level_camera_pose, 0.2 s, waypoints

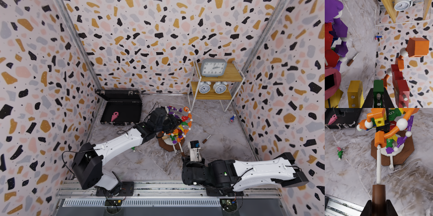R 126 672 232, -33 67 67, 94 25 22, 16. L 112 631 419, 80 40 44, 40 -91 9, 11. Camera 879, 2 77 64, 100 -2 0
R532668308467567567594525522016 L528658355580540544540409509011

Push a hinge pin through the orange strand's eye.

R532668309468567567595524522014 L528658355581540544540409509000
